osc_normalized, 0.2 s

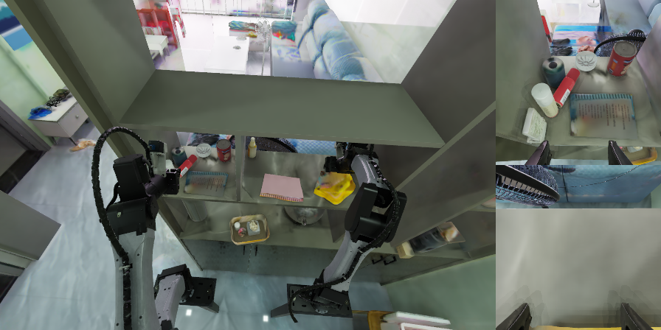R 494 -338 421, 51 0 -86, 0 -100 0, 72. L 275 276 617, 85 1 -53, 2 -100 1, 47. Camera -81 31 1127, 62 1 -79, 6 -100 3

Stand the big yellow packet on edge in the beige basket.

[-0.056, -0.004, -0.034, 0.000, 0.001, 0.000, -0.57, 0.000, 0.000, 0.000, 0.000, 0.000, 0.000, -0.01]
